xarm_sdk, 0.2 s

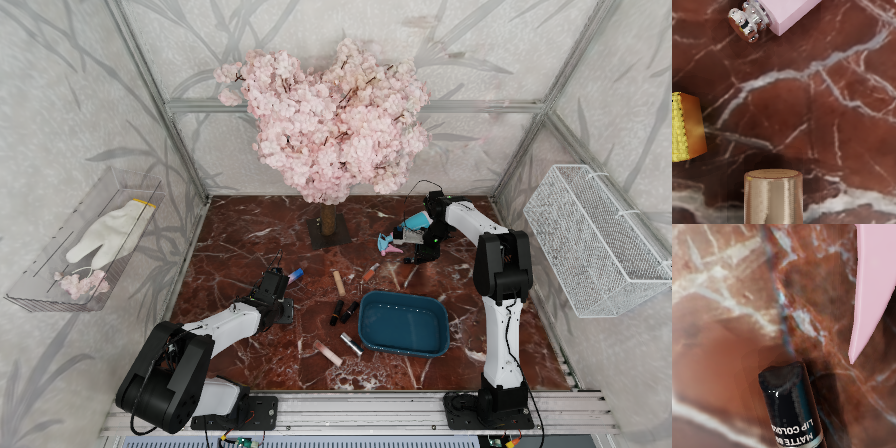R 433 -205 41, -4 24 -97, 97 -23 -9, 30. L 265 225 21, 44 -4 -90, -3 -100 3, 20. Camera -117 60 889, 63 0 -77, 0 -100 0
right.set_servo_cartesian([432.8, -205.5, 40.9, -174.5, -13.0, 75.4])
right.set_gripper_position(264)
left.set_servo_cartesian([265.1, 224.7, 21.4, 177.9, -26.2, -0.9])
left.set_gripper_position(176)

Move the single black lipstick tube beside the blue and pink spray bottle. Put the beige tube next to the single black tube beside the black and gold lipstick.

right.set_servo_cartesian([434.0, -201.0, 60.1, -175.3, -14.3, 74.2])
right.set_gripper_position(261)
left.set_servo_cartesian([266.6, 232.1, 17.5, 179.9, -27.1, 0.1])
left.set_gripper_position(139)
